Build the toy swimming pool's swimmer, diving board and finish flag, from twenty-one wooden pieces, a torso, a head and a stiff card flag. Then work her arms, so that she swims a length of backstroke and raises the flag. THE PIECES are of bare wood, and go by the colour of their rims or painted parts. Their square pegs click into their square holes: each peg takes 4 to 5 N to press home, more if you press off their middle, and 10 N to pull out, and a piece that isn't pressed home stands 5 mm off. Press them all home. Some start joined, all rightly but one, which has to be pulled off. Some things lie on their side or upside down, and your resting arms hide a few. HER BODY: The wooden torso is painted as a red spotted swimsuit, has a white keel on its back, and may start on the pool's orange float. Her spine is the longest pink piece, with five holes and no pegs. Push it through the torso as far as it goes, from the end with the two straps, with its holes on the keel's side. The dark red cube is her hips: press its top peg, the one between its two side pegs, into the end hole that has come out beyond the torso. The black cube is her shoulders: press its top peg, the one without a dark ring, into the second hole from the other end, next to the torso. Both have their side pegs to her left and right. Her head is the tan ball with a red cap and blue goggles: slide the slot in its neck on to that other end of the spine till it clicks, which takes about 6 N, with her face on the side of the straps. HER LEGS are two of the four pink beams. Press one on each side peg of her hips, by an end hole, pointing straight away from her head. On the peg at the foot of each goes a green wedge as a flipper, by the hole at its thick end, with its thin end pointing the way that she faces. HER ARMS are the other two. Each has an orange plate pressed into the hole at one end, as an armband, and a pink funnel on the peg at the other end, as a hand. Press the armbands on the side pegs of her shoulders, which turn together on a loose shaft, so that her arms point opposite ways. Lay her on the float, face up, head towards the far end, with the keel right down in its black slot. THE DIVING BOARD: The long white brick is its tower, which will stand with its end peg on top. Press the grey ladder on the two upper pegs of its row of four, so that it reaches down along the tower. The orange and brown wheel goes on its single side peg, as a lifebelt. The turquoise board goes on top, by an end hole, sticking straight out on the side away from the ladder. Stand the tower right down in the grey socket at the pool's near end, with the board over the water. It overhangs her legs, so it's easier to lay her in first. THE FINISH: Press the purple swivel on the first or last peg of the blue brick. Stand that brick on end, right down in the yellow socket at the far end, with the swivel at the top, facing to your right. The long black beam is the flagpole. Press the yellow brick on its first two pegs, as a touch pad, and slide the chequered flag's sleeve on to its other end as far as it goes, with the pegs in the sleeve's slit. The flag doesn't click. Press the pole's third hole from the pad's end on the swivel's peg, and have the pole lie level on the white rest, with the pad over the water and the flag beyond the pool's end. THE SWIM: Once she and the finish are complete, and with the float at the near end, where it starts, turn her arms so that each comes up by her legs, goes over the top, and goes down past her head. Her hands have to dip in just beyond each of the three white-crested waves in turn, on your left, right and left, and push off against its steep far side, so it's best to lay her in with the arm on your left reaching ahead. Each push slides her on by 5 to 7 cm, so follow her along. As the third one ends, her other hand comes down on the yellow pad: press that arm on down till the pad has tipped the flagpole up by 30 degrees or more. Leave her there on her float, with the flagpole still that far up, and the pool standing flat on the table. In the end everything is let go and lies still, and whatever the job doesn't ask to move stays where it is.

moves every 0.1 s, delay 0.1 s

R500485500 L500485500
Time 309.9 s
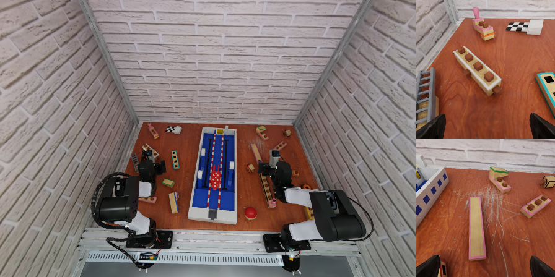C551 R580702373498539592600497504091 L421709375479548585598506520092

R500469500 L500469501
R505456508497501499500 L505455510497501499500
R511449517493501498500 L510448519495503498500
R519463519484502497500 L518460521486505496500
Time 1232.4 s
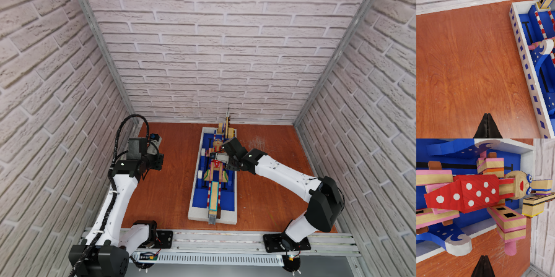C551 R524686366488580559514442580000 L442670357514576564598499480000

R499519524 L495514501496497502500
R501508522 L495514501496497501500
R501495521 L496514501496498501500
R499486523501499503500 L497513501497498501500
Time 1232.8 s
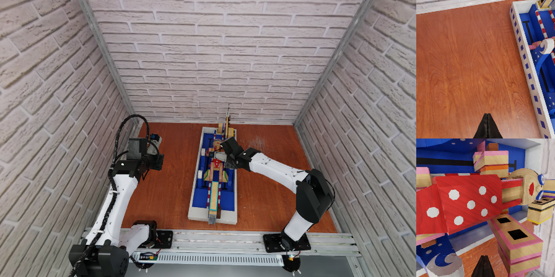C551 R525691372490580560514442580000 L442670356513576563598499480000

R500485527500498503500 L497511501497498501500
R503491527499498502500 L497511501497498501500
R505499532497498500500 L497509502498498501500
R506502537497498500500 L497509502498498501500
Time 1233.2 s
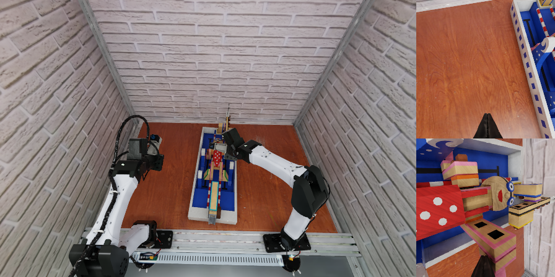C551 R525685383487577562516440578000 L442671356513577563598500480000

R505504528497498500500 L497509502498498501500
R505505527497497500500 L497509502498498501500
R504506527497497500500 L497509502
R503507533497497501500 L497507502
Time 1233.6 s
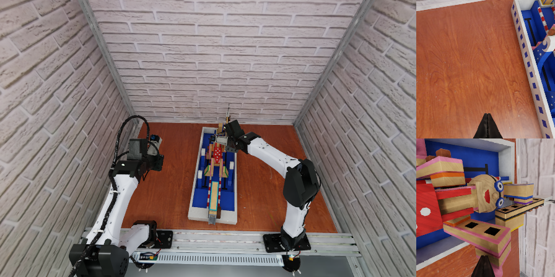C551 R526685394487578562515440579000 L442672356512578562598500481000

R505510535497497501500 L498504503
R506514532497497501500 L499502503
R505515529497497501500 L500502503
R505516525497497501500 L499502503
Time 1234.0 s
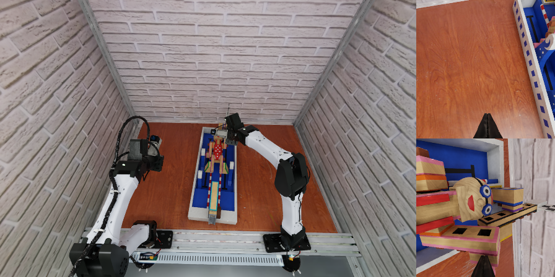C551 R527687406486577562514440578000 L441673356512578562598500481000

R504517522497497501500 L499502503
R504519519497497501500 L499502503
R504521518497497501500 L500502503
R503522515497497501500 L500502503
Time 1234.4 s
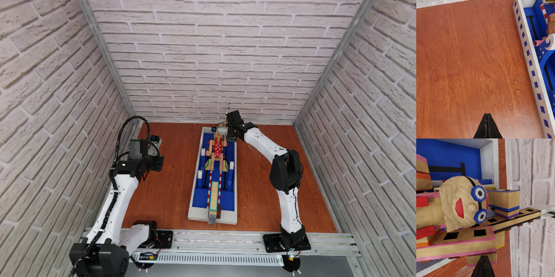C551 R528690413486577562513440579000 L441673356511578562598500481000

R503523513497498501500 L499502503
R501522510498498502500 L499501503
R501521508498498502500 L499501503
R501517505498498502500 L500501503
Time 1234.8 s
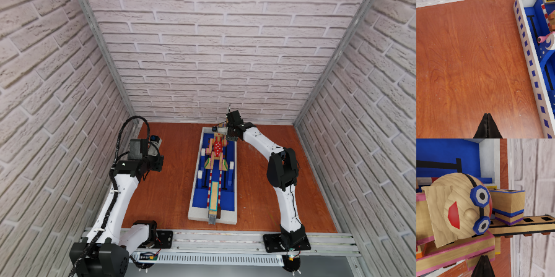C551 R528694416486578561512440579000 L441673356511578561598500481000

R501514502498498502500 L500501503
R501512501498498502500 L500501503
R501511500497498502500 L500501503
R501511500497499502500 L500501503
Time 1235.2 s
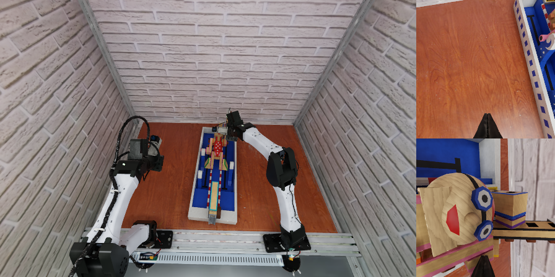C551 R528695417485577561511440579000 L441673356511578561598500481000

R502511500497499502500 L500501502
R504502494497499502500
R505493489497499502500
R508480481497499502500
R510468473497499502500
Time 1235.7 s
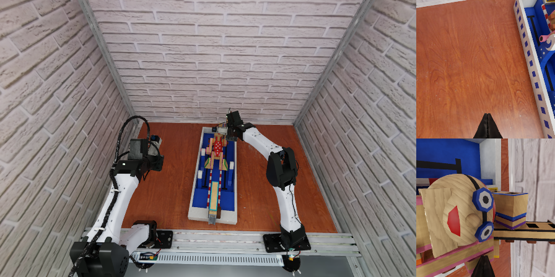C551 R528695416485578561511440579000 L441673356511578562598500482000

R510468475498499502500
R507471484500500503500
R506483490499500503500
R505496491497500502500
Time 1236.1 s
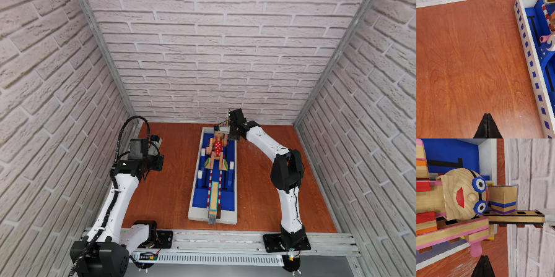C551 R530688413485577561511440579000 L441673357511578562598500482000

R505498492497500502500
R504497493498500502500
R504497494
R504497494498500502500
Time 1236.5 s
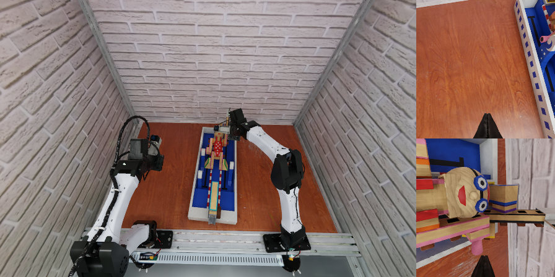C551 R530688412485578560511441580000 L441673357511578562598500482000

R504497494498500502500
R504497494498500502500
R504496494
R504496494
R503496494
R502496495
R502495495
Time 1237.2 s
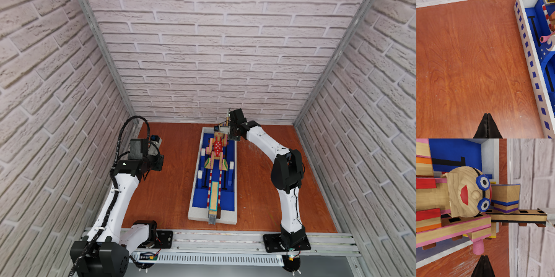C551 R530689412485579560511441580000 L441673357511578562598500482000

R502495495
R502495495
R502495495
R502495495
R502495495
R503495495
R503495495
R503495495
R502495495
R502495495
R501493496
R501492497
R501491497
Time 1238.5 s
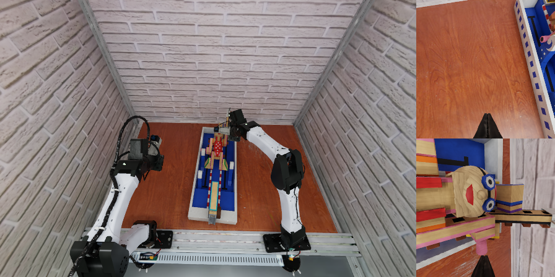C551 R530689411485579559510442581000 L441673357511578562598500482000

R501492497
R513489485499507508540 L500500500500500500540
R526486472498514513540 L500500500500500500540
R539480458497523519540 L500500500500500500540
R546470456499529524531 L500500500500500500531
R548468456500533527524 L500500500500500500524
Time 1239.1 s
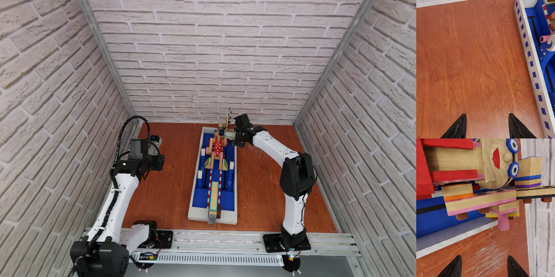C551 R541689397487582556530450581061 L441673357511578562598500482061

R548473455500534528509 L500500500500500500509
R547479454498535529500
R546483452497535529500
R546484452497534528500
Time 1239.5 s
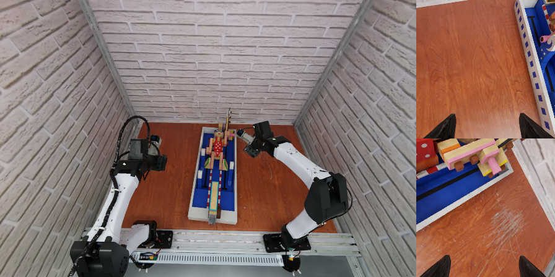C551 R558681380487579560566462565069 L441673357511578562598500482069

R546486450497534528500
R541490453496530525500
R535494457495526523500
R526499466495521519500
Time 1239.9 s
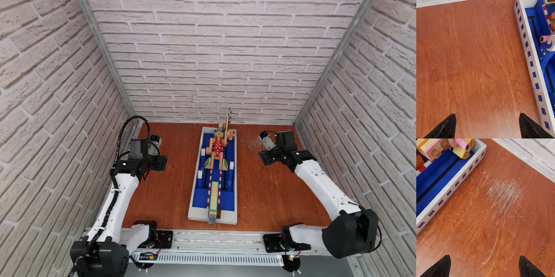C551 R572675365489575565590480539069 L441673357511578562598500482069

R521503471494517516500
R515504476494513513500
R512503480495510511500
R509503483497508509500
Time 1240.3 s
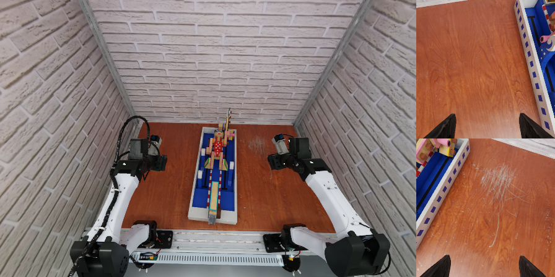C551 R579673358490576564597493524069 L441673357511578562598500482069

R507504485497506508500
R505504488497505506500
R503504491498504505500
R502504493498503505500
